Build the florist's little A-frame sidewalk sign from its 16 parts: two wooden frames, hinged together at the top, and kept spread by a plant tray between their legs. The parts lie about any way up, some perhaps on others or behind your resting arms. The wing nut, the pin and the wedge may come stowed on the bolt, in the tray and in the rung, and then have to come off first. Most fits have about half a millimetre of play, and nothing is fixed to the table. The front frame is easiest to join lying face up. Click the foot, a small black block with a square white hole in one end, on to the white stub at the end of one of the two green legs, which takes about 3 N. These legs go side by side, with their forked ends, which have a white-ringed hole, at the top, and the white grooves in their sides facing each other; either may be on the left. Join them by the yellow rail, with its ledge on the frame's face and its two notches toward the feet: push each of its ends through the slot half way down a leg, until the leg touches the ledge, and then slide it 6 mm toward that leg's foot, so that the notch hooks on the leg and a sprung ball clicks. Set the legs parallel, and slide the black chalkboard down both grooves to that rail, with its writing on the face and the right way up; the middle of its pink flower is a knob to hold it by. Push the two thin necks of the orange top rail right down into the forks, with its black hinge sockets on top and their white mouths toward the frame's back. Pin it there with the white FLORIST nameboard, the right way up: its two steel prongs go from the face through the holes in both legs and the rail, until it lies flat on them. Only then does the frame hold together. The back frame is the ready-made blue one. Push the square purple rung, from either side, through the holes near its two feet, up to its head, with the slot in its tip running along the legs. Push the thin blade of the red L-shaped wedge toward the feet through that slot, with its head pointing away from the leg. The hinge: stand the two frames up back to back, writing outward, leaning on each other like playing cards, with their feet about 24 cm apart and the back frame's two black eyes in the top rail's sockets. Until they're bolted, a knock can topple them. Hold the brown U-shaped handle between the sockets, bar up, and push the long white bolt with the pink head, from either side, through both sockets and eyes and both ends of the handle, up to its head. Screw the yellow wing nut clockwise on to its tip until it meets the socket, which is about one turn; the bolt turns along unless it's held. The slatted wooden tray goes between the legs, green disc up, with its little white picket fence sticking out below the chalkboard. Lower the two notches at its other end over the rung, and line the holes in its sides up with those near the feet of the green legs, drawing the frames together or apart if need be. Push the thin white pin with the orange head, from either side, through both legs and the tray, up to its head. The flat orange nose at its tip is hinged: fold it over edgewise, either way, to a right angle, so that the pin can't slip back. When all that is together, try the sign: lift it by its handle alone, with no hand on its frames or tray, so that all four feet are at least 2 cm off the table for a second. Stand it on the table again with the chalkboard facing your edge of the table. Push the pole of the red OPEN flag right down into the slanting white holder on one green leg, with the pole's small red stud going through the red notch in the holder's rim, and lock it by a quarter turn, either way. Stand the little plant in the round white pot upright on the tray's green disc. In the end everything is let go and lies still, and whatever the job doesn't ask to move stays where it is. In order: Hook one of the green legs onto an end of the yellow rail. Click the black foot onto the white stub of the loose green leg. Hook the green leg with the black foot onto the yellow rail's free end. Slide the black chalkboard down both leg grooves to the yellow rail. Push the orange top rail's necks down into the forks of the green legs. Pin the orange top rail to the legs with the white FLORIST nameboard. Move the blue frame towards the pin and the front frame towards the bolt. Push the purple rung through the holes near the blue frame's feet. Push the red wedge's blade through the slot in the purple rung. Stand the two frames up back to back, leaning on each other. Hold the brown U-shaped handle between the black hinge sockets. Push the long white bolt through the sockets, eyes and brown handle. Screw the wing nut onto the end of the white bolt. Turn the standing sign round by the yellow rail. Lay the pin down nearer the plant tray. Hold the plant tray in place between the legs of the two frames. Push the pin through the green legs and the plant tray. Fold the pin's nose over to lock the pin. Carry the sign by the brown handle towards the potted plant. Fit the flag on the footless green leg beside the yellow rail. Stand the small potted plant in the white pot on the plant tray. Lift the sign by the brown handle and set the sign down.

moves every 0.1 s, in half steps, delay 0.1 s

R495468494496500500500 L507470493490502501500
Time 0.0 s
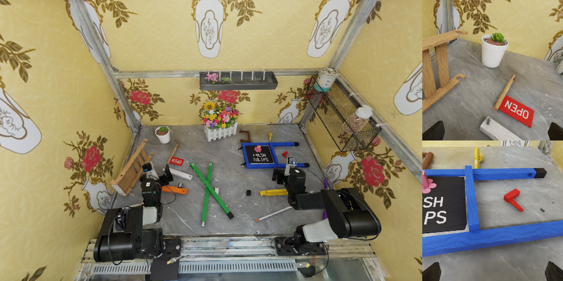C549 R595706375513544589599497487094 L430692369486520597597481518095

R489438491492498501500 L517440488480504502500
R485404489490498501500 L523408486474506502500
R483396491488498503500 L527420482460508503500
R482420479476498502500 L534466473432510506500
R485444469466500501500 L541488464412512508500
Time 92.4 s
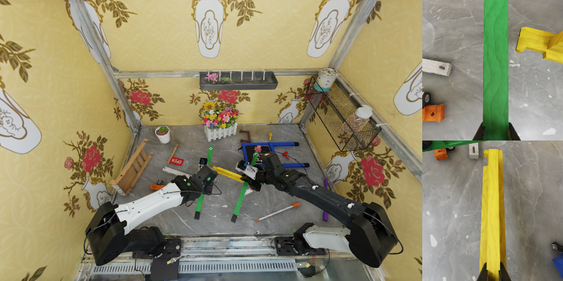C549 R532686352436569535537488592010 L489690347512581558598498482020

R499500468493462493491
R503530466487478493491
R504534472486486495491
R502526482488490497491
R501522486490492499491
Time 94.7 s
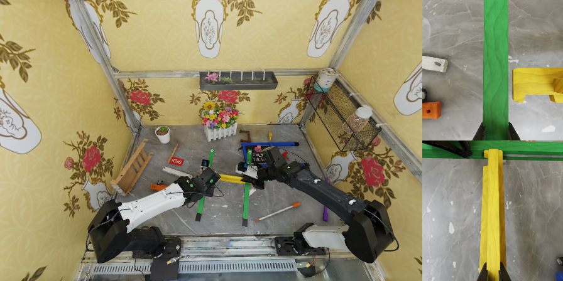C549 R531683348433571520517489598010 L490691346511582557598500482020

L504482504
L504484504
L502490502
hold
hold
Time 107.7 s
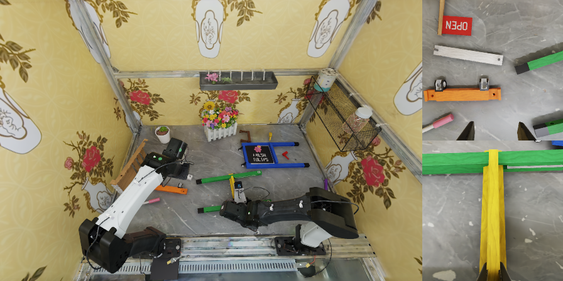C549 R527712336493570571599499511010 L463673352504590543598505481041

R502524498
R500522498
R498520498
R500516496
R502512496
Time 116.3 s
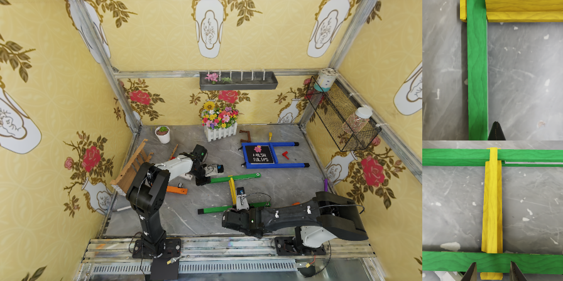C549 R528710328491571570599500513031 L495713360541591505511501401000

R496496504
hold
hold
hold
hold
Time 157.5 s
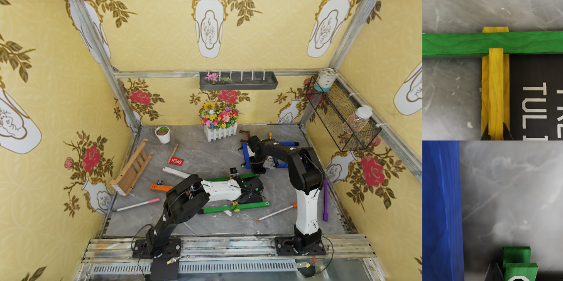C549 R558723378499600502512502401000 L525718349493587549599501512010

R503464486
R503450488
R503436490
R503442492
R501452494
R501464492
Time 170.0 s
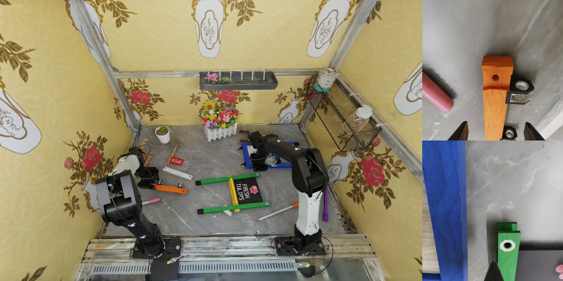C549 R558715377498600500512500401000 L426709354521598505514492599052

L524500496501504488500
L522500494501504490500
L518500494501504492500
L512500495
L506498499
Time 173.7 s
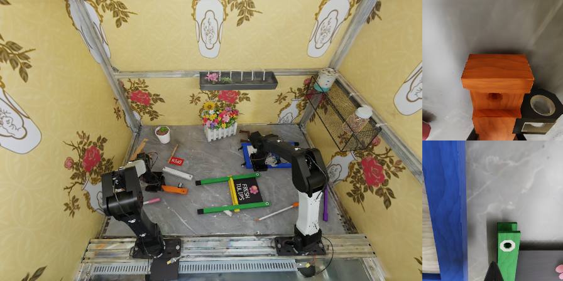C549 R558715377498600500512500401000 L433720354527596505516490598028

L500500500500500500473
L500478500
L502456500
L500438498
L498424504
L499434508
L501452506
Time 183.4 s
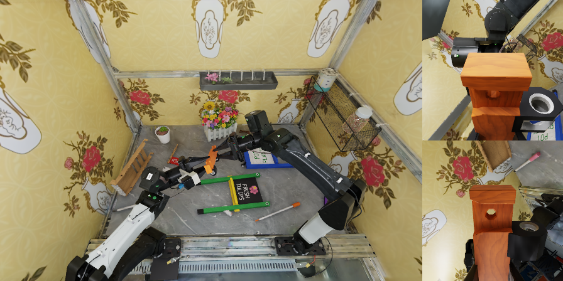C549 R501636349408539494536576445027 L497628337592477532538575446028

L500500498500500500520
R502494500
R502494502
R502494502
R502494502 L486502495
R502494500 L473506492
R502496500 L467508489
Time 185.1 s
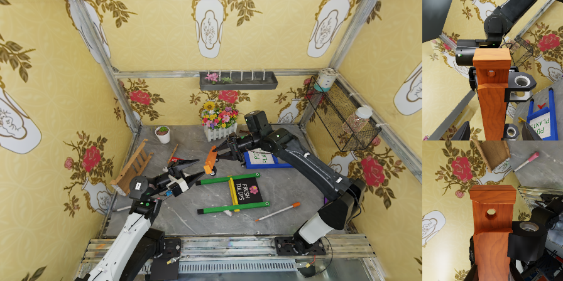C549 R500637349408540494536575445027 L489630332592476531537576447049

R500496498 L494502505
L495502506
L497502506
L497502506
L498502504
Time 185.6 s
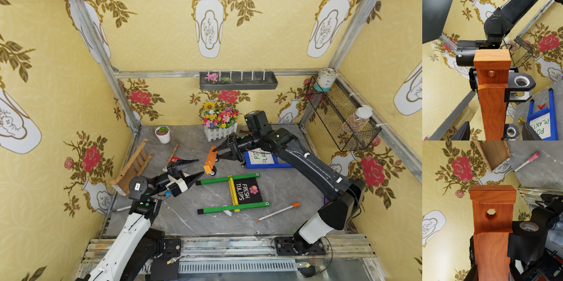C549 R500637349408540494536575445027 L488630332592476530537576447049

L498502504
L500502504
hold
hold
hold
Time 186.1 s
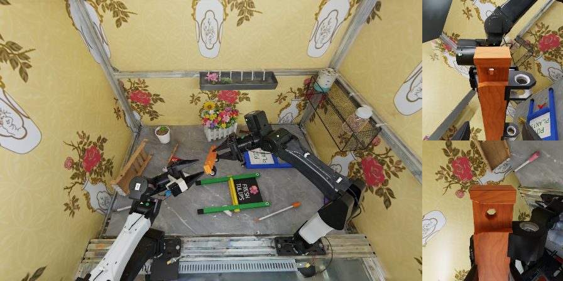C549 R500637349408540494536575445027 L488630332592476531537576447049

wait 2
R524492526526510496490 L486500523487478491500
R547486554551520492490 L472502547472454480500
R578476584579532483490 L452518568456430474500
R601470604596542476490 L437536582443416471500
R618468606603546463490 L432572600428414476500
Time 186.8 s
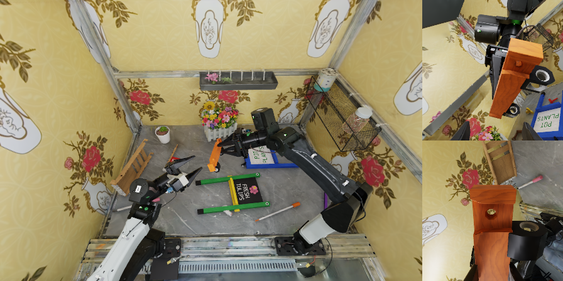C549 R505634354409541505535583457027 L486630337584473547551568448049

R626474608604548455490 L435606612412416482500
R637480602597552443490 L454640612401424489500
R647480600593554436490 L471650601397432491500
R656474587584556430490 L477648580403430496500
R663468574580558427490 L477644562410428500500
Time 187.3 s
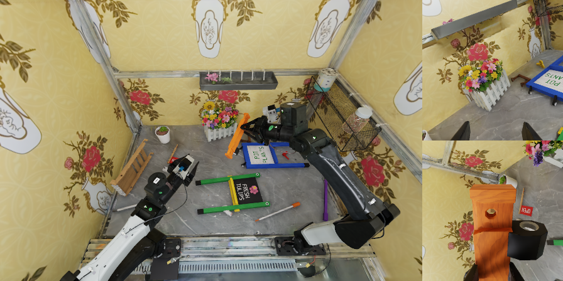C549 R531623372429539559551586505027 L479652355548509587581532452049

R670464558570560424490 L469638535423420511500
R672458543563562420490 L462636519434414522500
R677456527555566419490 L458606502457416534500
R678456515547568418490 L453584492474418542500
R675462499535570419490 L458552484499426556500
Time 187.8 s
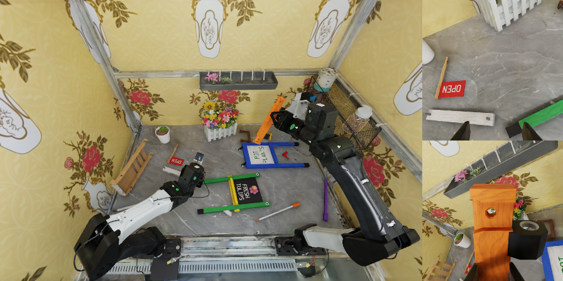C549 R561612379469528591585551513027 L478684361502558582593528478049

R670464489527570419490 L466528481518432569500
R634500498510558431490 L500512482525450556500
R603536511495546440490 L527500486528462540500
R555582535476526458490 L565502484516474499496
R520614550465512471490 L597512482501482468500
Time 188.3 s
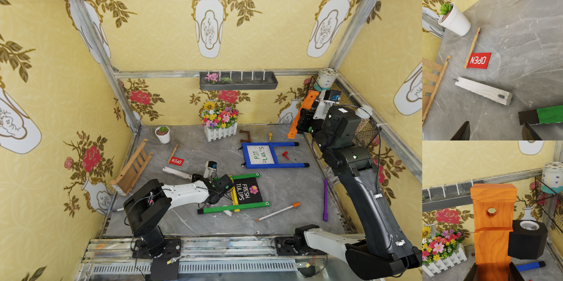C549 R584605376506518598598515492027 L480695358460550576581558505049

R497644558456502480490 L616528470483486445494
R483672558446498485490 L631546458468488435500
R478688548441494487490 L638556444458490433495
R473692536439490489490 L643562431450490436500
R474694520437490491490 L634556424449490442495
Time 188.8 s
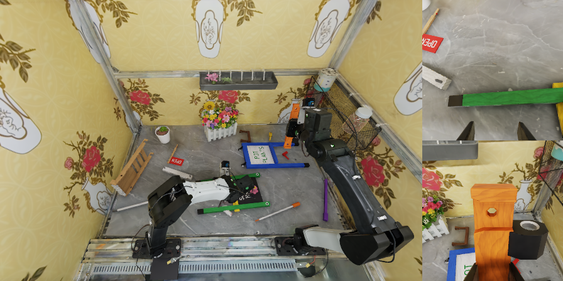C549 R583630386509542590600499491027 L507700355475568569596525511040

R475696508437490493490 L626550421449490448500
R475696492435490494490 L579536437461492467500
R474698480433488496490 L538524455473496484500
R475696464431490496490 L510514471484498495500
R478696452429490496490 L500508482490500501500
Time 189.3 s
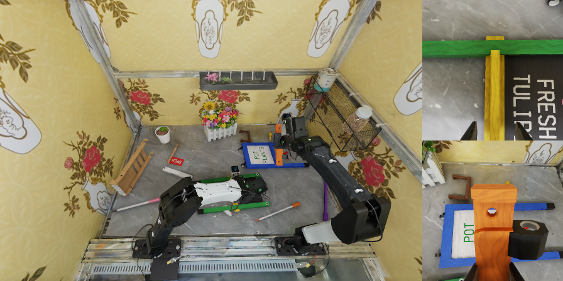C549 R578662388503571570600496500027 L526707346494585552599500513036

R480692435427490496490 L499504486492502505500
R483690421425492496490 L497504488494502505500
R488682403423492497490 L499502490496502504500
R490676388423492497490 L499502494
R494660380423494497490
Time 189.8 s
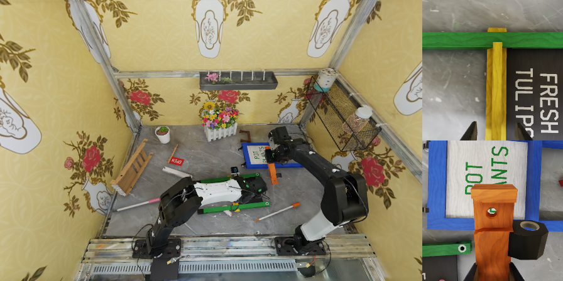C549 R574693379498593538600499509027 L525708344493587549599500513036

R497646376425496494490
R501600402445498495490
R506564425461500493490
R509534447475500492490
R510526455479502492490
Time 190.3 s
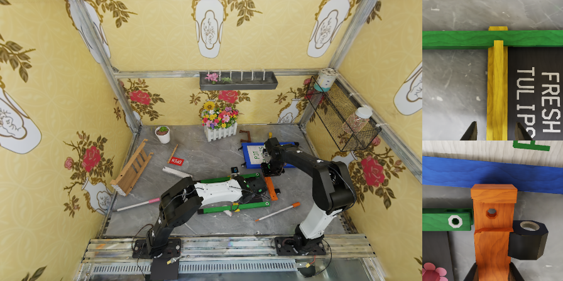C549 R572711368496599511599503512027 L525708344493587549599501513036

R512526455479502492490
R512526457479502492490
R513526461481502492490
R511522467485502493490
R508512479492500495490
R505502494
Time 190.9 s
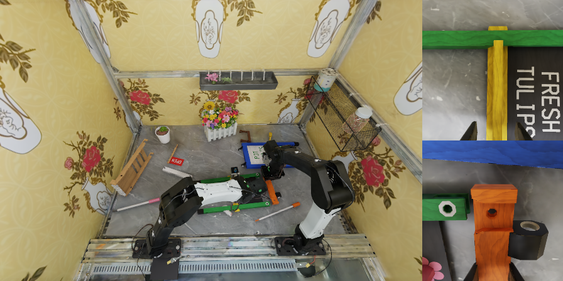C549 R572714363498600504599502511027 L525708344493587549599501513036

R502498502
R502498504
R502498504
R502498504
R500498504
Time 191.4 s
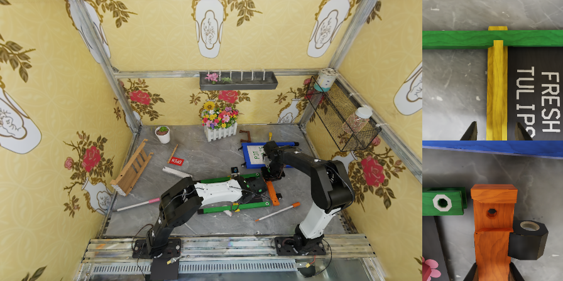C549 R573714362499600503599501511027 L525708344493587549599501513036

R500498504
R500498504
R500498504
R498498504
hold
L501512506
L501526512
L500534518
L500536518
L496534518500502500500
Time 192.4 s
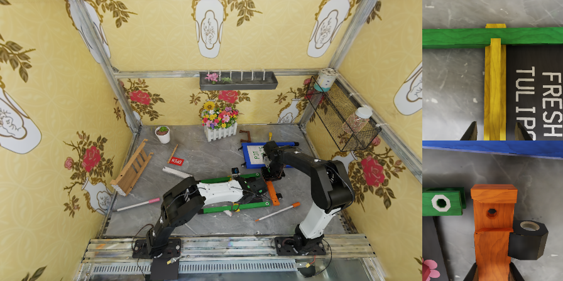C549 R573714362499600503599500511027 L526710344492587549599502513036

L492530519
L491526517
L491526515
L489526513
L487530513
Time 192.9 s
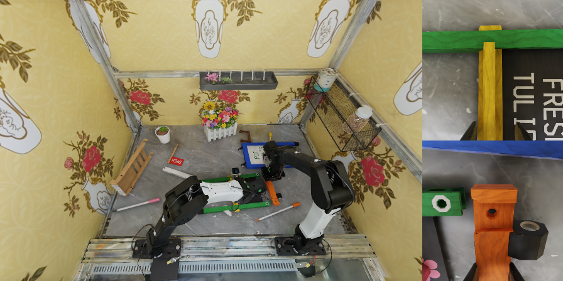C549 R573714362499600503599500511027 L527714347493586550599501511036

L487528513
L489522511
L489518507
L488514505
L488514505
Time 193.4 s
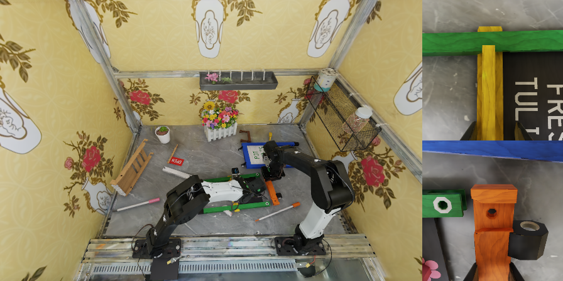C549 R573714362499600503599500511027 L527716348493586550599501511036

L488514505
L488514503
L490512503
L494508501
hold
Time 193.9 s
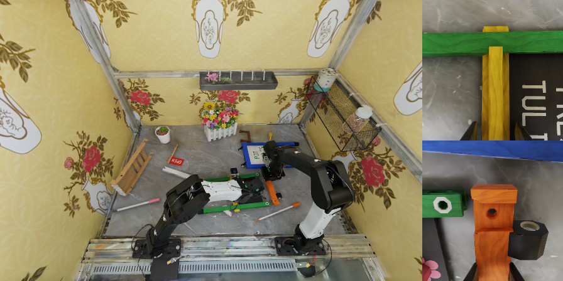C549 R573714362499600503599500511027 L525717349493587549599502512036

hold
hold
hold
L498500500500500500464
L498500500500500500464
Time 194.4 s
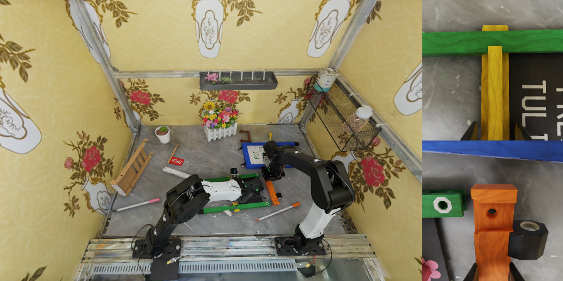C549 R573714362499600503599500511027 L525718349493587549599501512025

L500500500500500500485
L500498500500500500491
L500498500500500500491
L500498500500500500491
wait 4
R498508500
R496514500498500500490
R496514498
R496518496
R494518497498498502490
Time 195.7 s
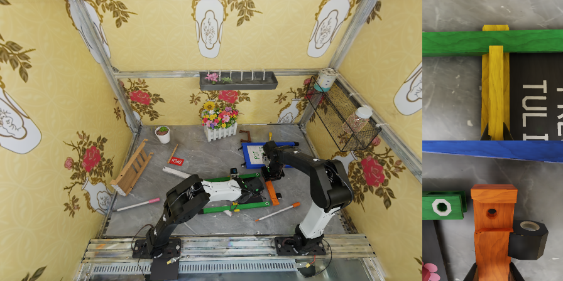C549 R572715363499600503599500512027 L525718349493587549599501512010

R495518494
R495522492
R495526488494498501490
R495528486494498501490
R496524482492498501490
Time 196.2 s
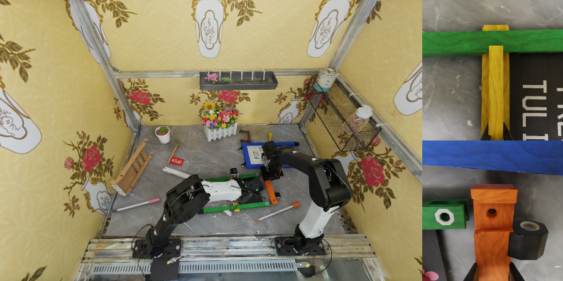C549 R572716364499600504599501512027 L525718349493587549599501512010

R498518482494498501490
R501514484494500501490
R499514484494500501490
R500514482494500501490
R499514484
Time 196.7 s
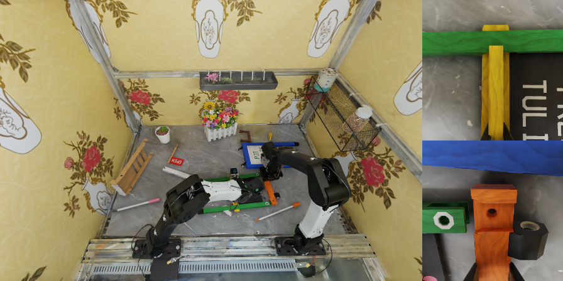C549 R571718364499600504599501512027 L525718349493587549599501512010

R499508490
R498504496
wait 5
R498502496
R496502496498498502490
R496502496
R496502496
R496502496
R496502496
R498502496
R498502496
R498502496
R498502496
R498502496
R498502496
R498502496
R498502496
R498502496
R495502494
R494502495
R494502495
R494502495
R495502494
R495502494
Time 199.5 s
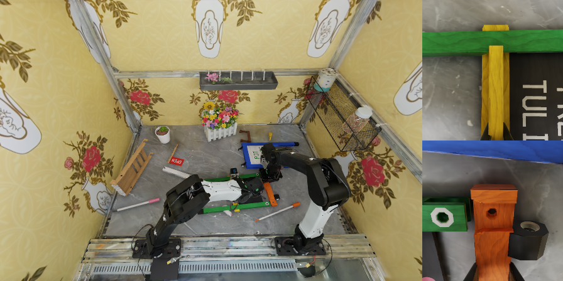C549 R571719363499600503599501513027 L525718349493587549599501512010

R497502494
R497502494
R497502494
R497502494
R497502494
R497502494
R497502494
R497500494
R497502494
R497500494
R497500492496502502490
R497500492
R497500492
R497500492
R497500492
R497500494
R499500494
R499500494
R497500494
R497500494
R499500494
R499500494
R499500494
R499500494
R499500492
R499500492
R499502492
R499502492
R499500492
R499502492
R499502492
R499502492
R499500492
R499500492
R499500492
R501502492
R499500492
R499502492
R499500492
R495500492496500502490
R489502491
R487502491
R483502491
R479502492
R483500491
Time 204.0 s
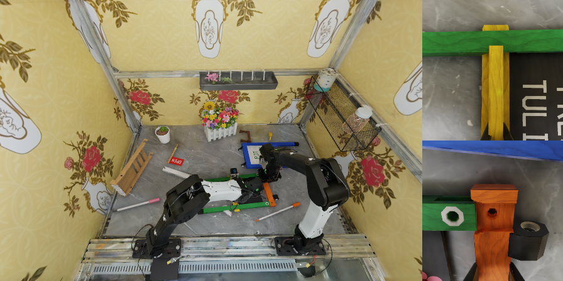C549 R569719362498600503599502514028 L525718349493587549599502512010

R489502493
R492502495
R494502497494504501490
R496502496494504501490
R496500496496504500490
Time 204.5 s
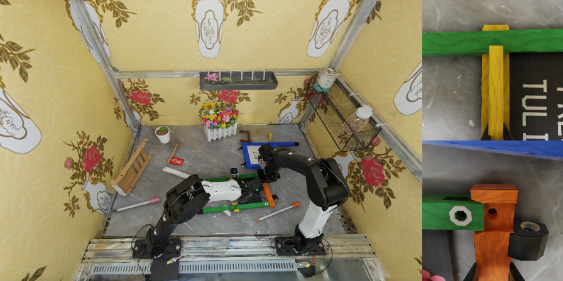C549 R568719362498600503599502515028 L525718348492587549599503511010

R494502497
R496502496
R496502496
R496502496
R496502496
R496502496
R496502496
R496502496
R498500496
R502498498
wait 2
R500496498
R500496496
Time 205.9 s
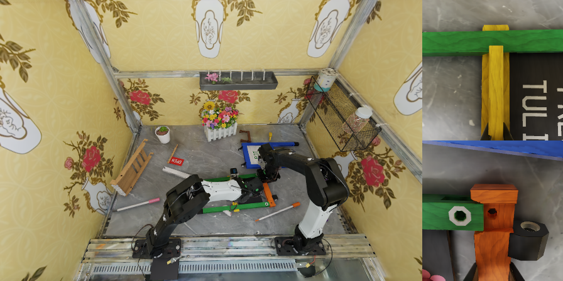C549 R568719362498600502599501515028 L525718348492587549599502512010

R499498494
R499498494
R499498494
R499498492
R499498494
R499496494
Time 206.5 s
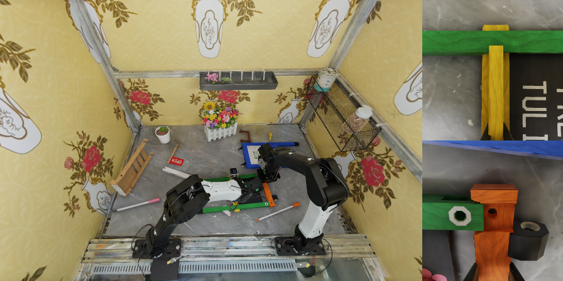C549 R568719362498600502599502515028 L525718348493587549599501513010

R499496494
R499496494
R499498494
R499498494
R498500496
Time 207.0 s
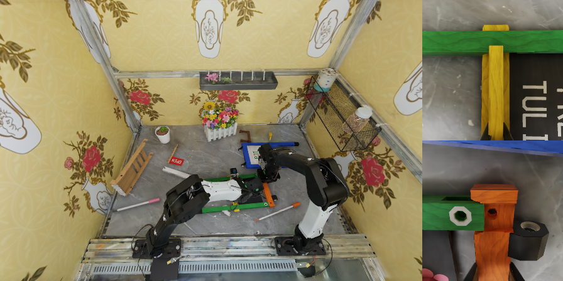C549 R568719361498600502599502513028 L525718349493587549599502512010

R498500498
hold
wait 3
R486500497
R474498496502498500490
R463498495
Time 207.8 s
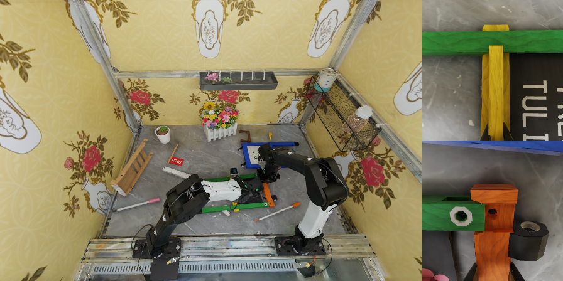C549 R567719361498600501599501513028 L525718348492587549599503511010

R456498500
R464498507505504506490 L504500502
R466498507505504510490 L506500501
R470498507503504512490 L506502501
R473498508503504512490 L506502499
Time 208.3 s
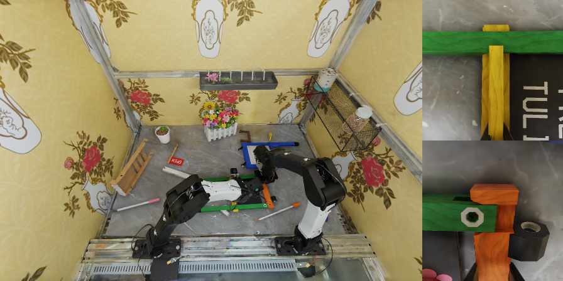C549 R566719360503600500599497515027 L524718348491587549599504510010

R473498508503504512490 L506502499
R473498508503504512490 L506502501
R473498508503504512490 L506502501
R473498508503504512490 L506500501
R473498508503504512490 L506500501
R473498508505504512490 L506500501
R473498508505504512490 L506500501
R473498508505504512490 L506500501
R473498508505504512490 L506500501
R473498508505504512490 L506500499
R473498508505504512490 L506500501
R473498508505504512490 L506500501
R473498508505504512490 L506500501
R472498504503506514490 L506500501
R474498500504506518490 L506500501
R462500499501504516490 L504500500
R448500499497504514490 L504500500
R450500498501506514490 L506500499
R452498500503508512490 L506500501
R454498500508510517490 L506500501
R456498500512514519490 L508500501
R458498502512514523490 L508500501
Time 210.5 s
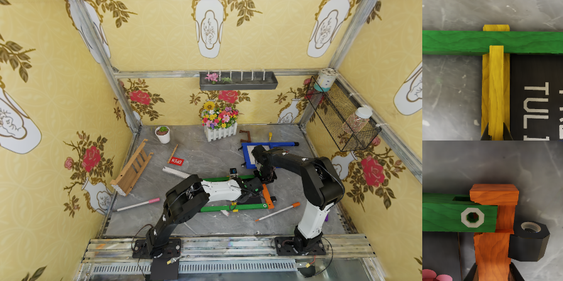C549 R565719359507600500599494516027 L524718348491587549599504511009

R458496502510516525490 L508500501
R458496504504516528490 L508500501
R465498509500506524490 L506500501
R467498511498496522490 L506500501
R469498511498492520490 L504500502
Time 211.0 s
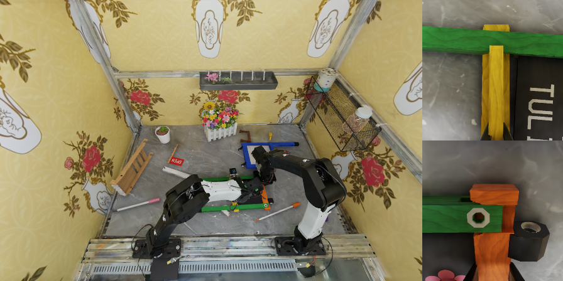C549 R563719358502600500600498507028 L524718348492587549599502513010

R469498511500488518490 L504500502
R469496511505486516490 L504500502
R469496511509486513490 L504500502
R469494511515486511490 L504500502
R469494511515488509490 L504500502
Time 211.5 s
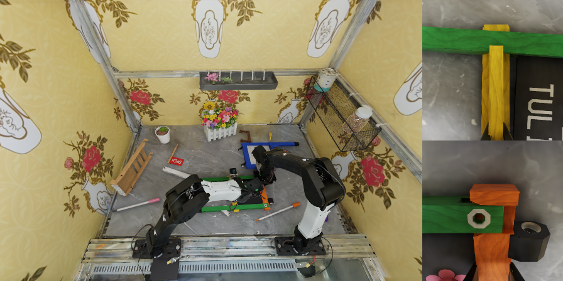C549 R563719358501600498600499507028 L524718348492587549599502513010

R471494511513490507490 L504500502
R479496512511492507490
R487498511507494509490 L504500502
R487498511507492509490
R485498511507492509490
